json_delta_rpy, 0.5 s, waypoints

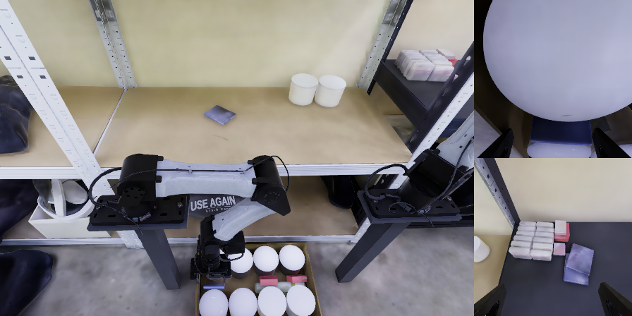R 274 -580 792, 84 0 -55, 1 -100 1, 95. L -23 174 97, -22 4 -98, 2 -100 -4, 81. Camera -316 121 974, 70 -5 -72, -4 -100 2

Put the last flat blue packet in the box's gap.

{"right": {"position": {"x": 0.0, "y": 0.2, "z": 0.2}}, "left": {"position": {"x": 4.1, "y": -69.1, "z": 195.4}, "rotation": {"roll": 13.3, "pitch": -10.0, "yaw": 9.1}, "grip": 1.00}}
